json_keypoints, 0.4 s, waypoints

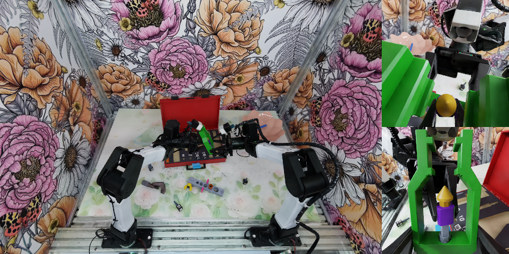R 352 -61 175, 5 98 -19, 97 -9 -22, 76. L 357 -30 190, 9 -98 -20, -94 -15 31, 21. Camera -137 54 881, 65 -1 -76, -1 -100 1
{"right": {"points": [346.8, -178.7, 197.4, 305.6, -56.7, 185.5, 398.9, -65.1, 164.2]}, "left": {"points": [345.2, 87.5, 213.6, 337.5, -32.7, 196.4, 375.7, -26.5, 183.7]}}

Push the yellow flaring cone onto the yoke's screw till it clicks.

{"right": {"points": [345.5, -175.4, 197.1, 325.4, -55.3, 179.7, 378.3, -60.6, 167.4]}, "left": {"points": [364.0, 91.0, 214.4, 350.3, -28.1, 203.3, 369.1, -27.9, 196.4]}}
